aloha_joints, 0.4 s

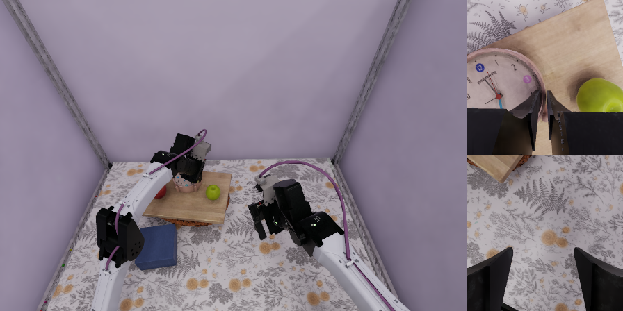R joints 24 70 66 -39 -4 -3, 299 -162 224, 64 35 -69, 48 -88 0, 76. L joints -22 137 135 -51 6 7, 533 78 149, 53 -32 -79, -52 -86 0, 9. Camera -75 -62 885, 71 0 -71, -2 -100 -1
[-0.377, 2.394, 2.365, -0.888, 0.104, 0.127, 0.10, 0.412, 1.225, 1.147, -0.682, -0.065, -0.052, 0.92]

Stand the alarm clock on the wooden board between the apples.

[-0.378, 2.344, 2.535, -1.109, 0.097, 0.128, 0.00, 0.412, 1.225, 1.147, -0.682, -0.065, -0.052, 0.92]
